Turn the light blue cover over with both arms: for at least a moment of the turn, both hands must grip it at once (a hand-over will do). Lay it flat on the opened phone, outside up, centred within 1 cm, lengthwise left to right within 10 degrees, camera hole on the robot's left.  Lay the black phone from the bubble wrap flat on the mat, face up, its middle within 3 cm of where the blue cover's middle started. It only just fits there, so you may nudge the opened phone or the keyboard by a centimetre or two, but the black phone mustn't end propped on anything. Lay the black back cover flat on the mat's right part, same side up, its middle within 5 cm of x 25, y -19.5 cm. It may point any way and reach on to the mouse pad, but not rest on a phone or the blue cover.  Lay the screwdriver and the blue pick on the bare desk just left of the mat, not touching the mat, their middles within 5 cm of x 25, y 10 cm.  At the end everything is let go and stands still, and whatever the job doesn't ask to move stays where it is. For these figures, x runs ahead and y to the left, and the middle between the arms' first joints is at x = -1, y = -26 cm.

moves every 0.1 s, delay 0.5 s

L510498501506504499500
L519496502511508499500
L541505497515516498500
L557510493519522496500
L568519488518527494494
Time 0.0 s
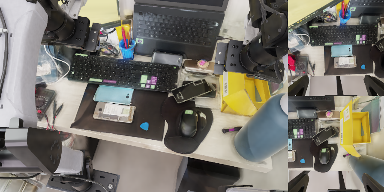C556 R556603339509589545598499481092 L458603362512588546598498480092

L571523490516527493494
L574525492514528491487
L577527492513528490490
L578524489513527488485
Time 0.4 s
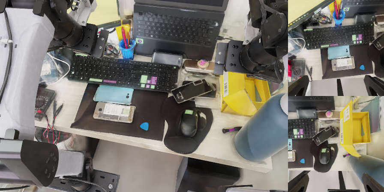C556 R556603339509589545598499481092 L468609359519585550594499465092

L581520487514527486489
L582517486514525484484
L583517486513524483489
L582520487511522483484
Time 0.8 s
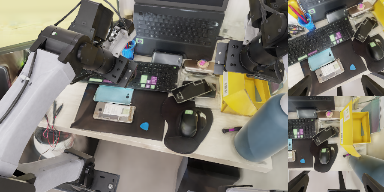C556 R556603339509589545598499481092 L489623352537580546578500437078

L581523486509521483489
L577521486508519483483
L576518486508518482489
L572519487507515482490
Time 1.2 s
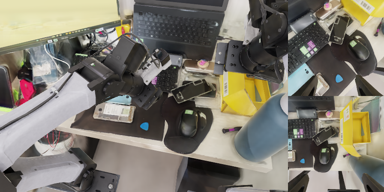C556 R556603339509589545598499481092 L512637344555574538556501417058

L569522486506514483495
L565526487504512486500
L564527488502512489500
L559519493501509490500
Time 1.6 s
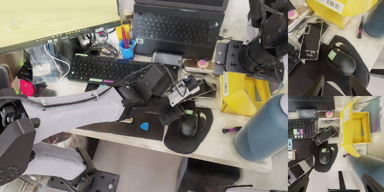C556 R556603339509589545598499481092 L530650338565570528539501408040

L557509498501507491500
L541501499500505493500
L531495498500504494500
L519493497500503496500
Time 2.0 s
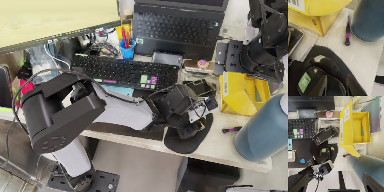C556 R556603339509589545598499481092 L548666333572566520526500403033

L516492497500503496500
L514491497500503496500
L513492498500502496500
L513492498499502496500
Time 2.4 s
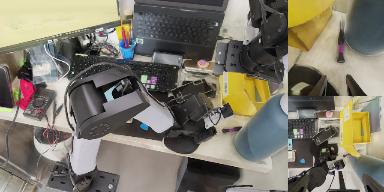C556 R556603339509589545598499481092 L562672332576562516520501402033

L512492498499502496500
L511493498500502496500
L507495498500502497500
L504497499
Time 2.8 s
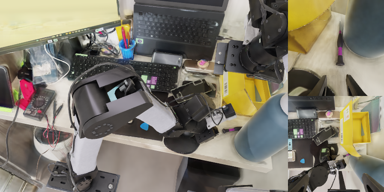C556 R556603339509589545598499481092 L562672332577562516520501402033

L502498500
L501498500
hold
hold
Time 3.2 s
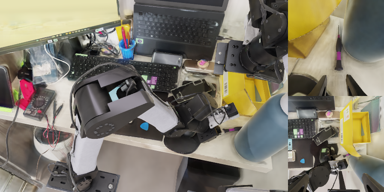C556 R556603339509589545598499481092 L565671332578560515518500402033

hold
hold
L503506501
L506511501
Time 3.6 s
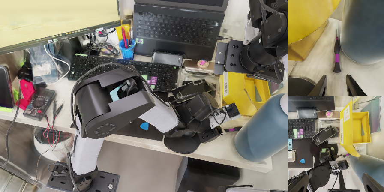C556 R556603339509589545598499481092 L566670332579559514518500402033

L510514501
L511514500
L510509501
L509506502
L506504503
L505504503
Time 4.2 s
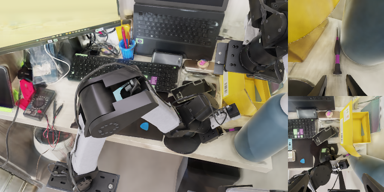C556 R556603339509589545598499481092 L567673332579560514517500402033

L503503503
L501502503
L500502502
L499502502
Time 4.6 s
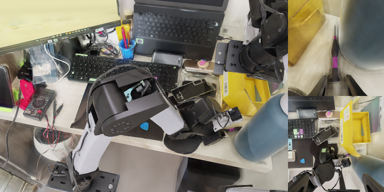C556 R556603339509589545598499481092 L570676331579560513517499401033

L499502502
L499502502
L499502502
L499502502
